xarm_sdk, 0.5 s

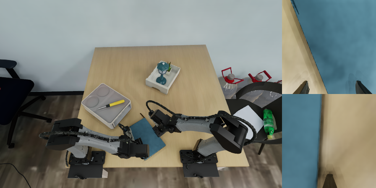R 161 -94 14, 25 26 -93, 61 -79 -6, 0. L 63 36 33, 43 -18 -89, 25 -92 30, 64. Camera -195 -15 930, 56 2 -83, -1 -100 -3
right.set_servo_cartesian([160.7, -93.9, 14.3, -176.5, -20.8, 36.5])
right.set_gripper_position(0)
left.set_servo_cartesian([62.7, 36.0, 32.5, 161.3, -20.5, 21.7])
left.set_gripper_position(583)

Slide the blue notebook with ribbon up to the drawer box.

right.set_servo_cartesian([160.9, -80.3, 17.6, -174.4, -21.2, 36.2])
left.set_servo_cartesian([62.8, 35.8, 32.8, 161.2, -20.5, 21.8])
left.set_gripper_position(585)
